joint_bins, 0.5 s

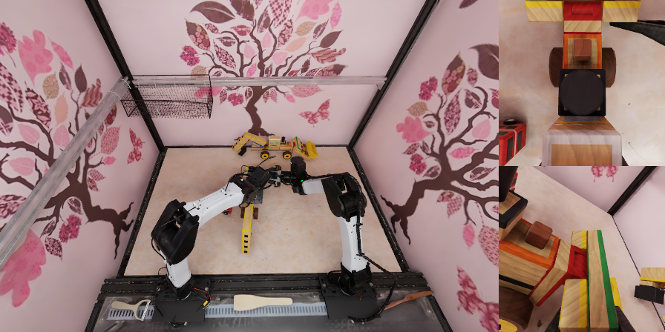R joints 18 130 73 36 -55 -54, 465 -12 95, 26 94 -21, 81 -10 58, 31. L joints -43 103 79 -42 -16 -34, 335 47 122, 48 -6 -88, -12 -99 0, 31. Camera -123 63 887, 63 -1 -77, -2 -100 0

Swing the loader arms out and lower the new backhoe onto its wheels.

127 141 134 152 132 97 49 132 136 129 136 129 132 48
